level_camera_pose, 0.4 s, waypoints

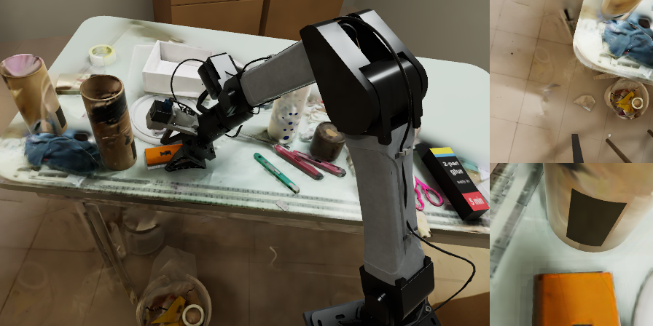R -95 539 470, -74 66 -14, -25 -9 96, 68. L -414 240 270, -9 88 46, 98 -1 22, 92. Camera 555, 9 76 65, 99 -11 0
R476635367426566486475491596068 L396560318491588546598499522092

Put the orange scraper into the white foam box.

R476635367426566485474493596056
